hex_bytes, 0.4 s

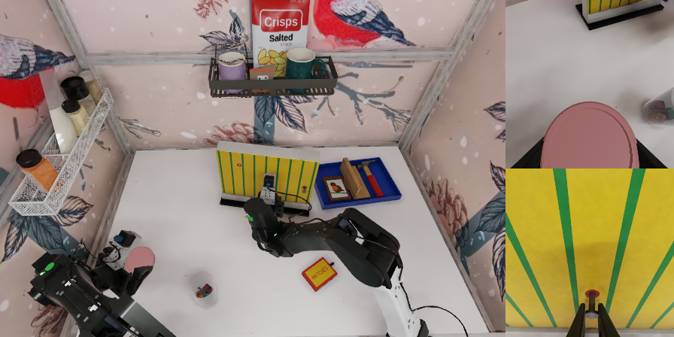R 48 759 562, 15 18 97, 99 0 -15, 13. L -304 738 311, 41 66 63, 84 0 -55, 74. Camera 888, -1 76 65, 100 1 0

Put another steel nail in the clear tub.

7E180E75578081A812E4D800800800800800800606
